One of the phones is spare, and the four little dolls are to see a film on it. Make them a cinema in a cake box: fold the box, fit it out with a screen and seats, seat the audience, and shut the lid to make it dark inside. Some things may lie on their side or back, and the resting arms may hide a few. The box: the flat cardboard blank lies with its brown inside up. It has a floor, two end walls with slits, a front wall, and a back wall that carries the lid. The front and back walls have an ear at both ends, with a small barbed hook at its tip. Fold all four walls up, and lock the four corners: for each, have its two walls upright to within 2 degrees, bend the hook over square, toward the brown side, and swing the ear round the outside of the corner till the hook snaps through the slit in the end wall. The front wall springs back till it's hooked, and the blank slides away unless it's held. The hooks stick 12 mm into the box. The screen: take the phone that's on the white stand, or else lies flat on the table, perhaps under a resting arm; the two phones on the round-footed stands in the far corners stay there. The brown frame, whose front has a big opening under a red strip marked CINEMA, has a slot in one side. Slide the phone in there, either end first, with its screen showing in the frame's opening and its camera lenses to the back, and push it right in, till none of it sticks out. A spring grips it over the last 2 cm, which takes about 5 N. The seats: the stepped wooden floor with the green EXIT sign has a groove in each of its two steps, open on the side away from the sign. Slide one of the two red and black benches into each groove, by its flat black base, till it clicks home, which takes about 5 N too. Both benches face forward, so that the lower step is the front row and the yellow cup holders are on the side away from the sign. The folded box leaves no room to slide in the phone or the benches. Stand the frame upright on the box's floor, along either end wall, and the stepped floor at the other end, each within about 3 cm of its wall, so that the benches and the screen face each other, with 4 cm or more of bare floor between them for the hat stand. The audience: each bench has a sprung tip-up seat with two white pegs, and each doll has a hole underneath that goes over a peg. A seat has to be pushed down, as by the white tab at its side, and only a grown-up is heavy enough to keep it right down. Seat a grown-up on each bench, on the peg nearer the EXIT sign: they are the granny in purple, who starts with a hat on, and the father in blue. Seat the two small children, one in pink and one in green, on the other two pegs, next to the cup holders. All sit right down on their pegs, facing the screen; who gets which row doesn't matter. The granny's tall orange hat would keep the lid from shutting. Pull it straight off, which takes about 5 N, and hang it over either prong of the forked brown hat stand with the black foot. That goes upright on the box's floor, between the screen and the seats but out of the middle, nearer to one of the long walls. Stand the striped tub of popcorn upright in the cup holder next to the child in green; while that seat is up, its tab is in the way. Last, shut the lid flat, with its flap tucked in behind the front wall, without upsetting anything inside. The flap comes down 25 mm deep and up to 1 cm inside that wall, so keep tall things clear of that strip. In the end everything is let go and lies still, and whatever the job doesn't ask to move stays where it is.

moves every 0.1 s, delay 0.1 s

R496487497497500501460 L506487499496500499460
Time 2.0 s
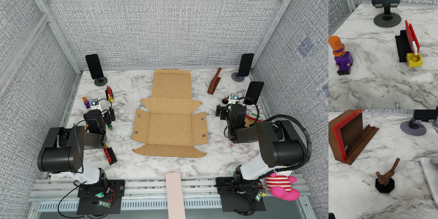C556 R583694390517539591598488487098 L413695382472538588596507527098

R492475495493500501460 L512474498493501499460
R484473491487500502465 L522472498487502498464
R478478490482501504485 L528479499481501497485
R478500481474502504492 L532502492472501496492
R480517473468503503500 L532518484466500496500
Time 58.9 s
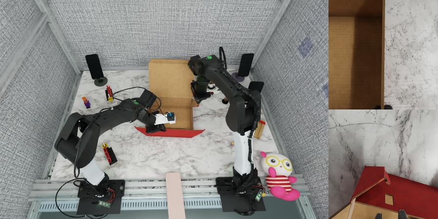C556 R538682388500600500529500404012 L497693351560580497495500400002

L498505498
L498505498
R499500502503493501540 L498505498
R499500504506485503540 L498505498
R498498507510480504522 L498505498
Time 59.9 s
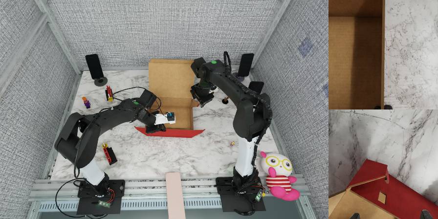C556 R539683386495599510556511418052 L497693351560580497495500400002

R492496518517474503500 L498505498
R491495520518474503500 L498505498
R491495520519475502500 L498505498
R491496519519475501500 L498505498
R490494519520475501500 L498505498
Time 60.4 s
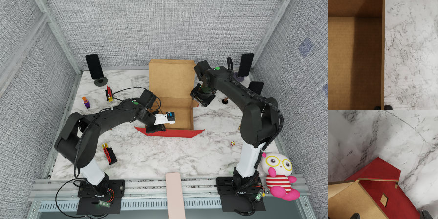C556 R539683387489597521578522441052 L497693351560580497495500400002

R489492520520475501500 L498505498
R489492521521475500500 L498505498
R489491521522475500500 L498505498
R490492521522476499500 L498505498
R490490521523476499500 L498505498
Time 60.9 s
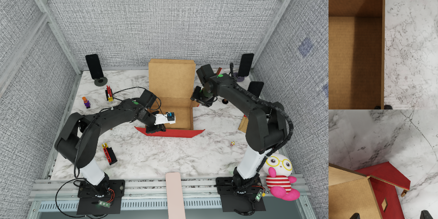C556 R539684388483592534593527474052 L497693351560580497495500400002

R489489522523476498500 L498505498
R488488522524477498500 L498505498
R488487523524477497500 L498505498
R488487522525477497500 L498505498
R488486522525478497500 L498505498
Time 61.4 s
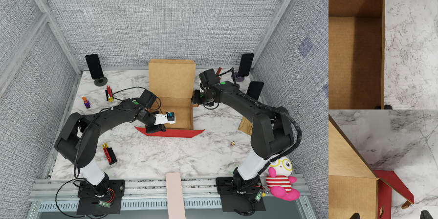C556 R538685389477586545597523505052 L497693351560580497495500400002

R489486522526478496500 L498505498
R489484522526479496500 L498505498
R488483522527479496500 L498505498
R488482522527480495500 L498505498
R488481522528480495500 L498505498
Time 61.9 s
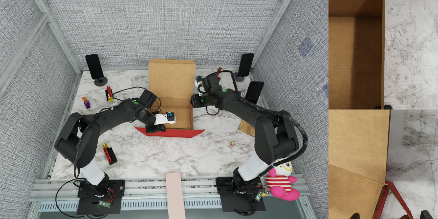C556 R538686391472579555594510534052 L497693351560580497495500400002

R489481521523485497500 L498505498
R489480519518491500500 L498505498
R490480518514495503500 L498505498
R491482516511497504500 L498505498
R492484513509498504500 L498505498
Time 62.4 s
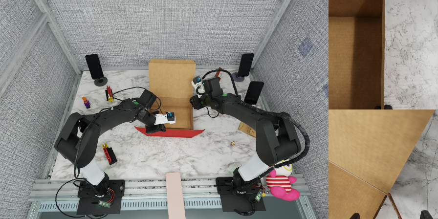C556 R537685393469573561589500546052 L497693351560580497495500400002

R493486513508499504500 L498505498
R494487511507499504500 L498505498
R495490509505499503500 L498505498
R497493506503500502500 L498505498
R498496504 L498505498
